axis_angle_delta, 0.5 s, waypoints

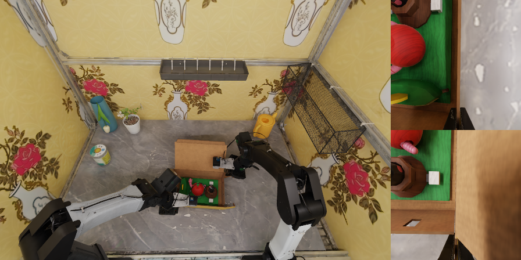R 348 -185 66, 7 36 -93, 100 -7 4, 2. L 211 40 65, 15 -38 -91, -98 8 -19, 2. Camera -68 -16 845, 66 -2 -75, -2 -100 1

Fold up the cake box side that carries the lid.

right position: 0.0 0.0 0.0; rotation: 0.71 0.12 -0.70 0.4; gripper: 0.0
left position: -0.2 0.1 -0.1; rotation: 0.17 0.97 -0.17 2.4; gripper: 0.0
